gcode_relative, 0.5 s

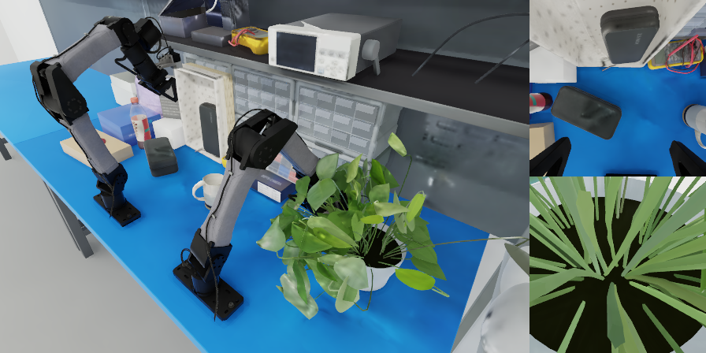R 318 -427 50, -17 -86 -49, -99 15 8, 92. L 281 267 310, 46 -2 -89, -4 -100 1, 92. Camera -250 -639 663, 62 54 -57, 66 -75 0

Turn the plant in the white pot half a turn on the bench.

T1 G91 G1 X-19.3 Y-5.7 Z2.9 A-4.8 B-0.7 C5.6 S91.9
